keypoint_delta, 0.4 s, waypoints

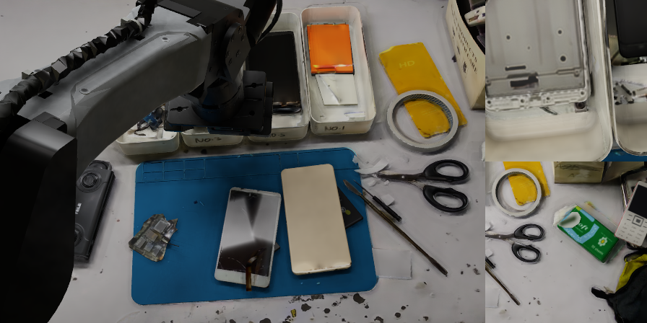R 286 382 272, 1 87 48, 100 0 -1, 93. L -50 631 396, 0 97 25, 100 2 -8, 75. Camera 704, -4 88 48, 100 4 0

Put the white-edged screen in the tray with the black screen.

R500500500 L525493375498504466507508475
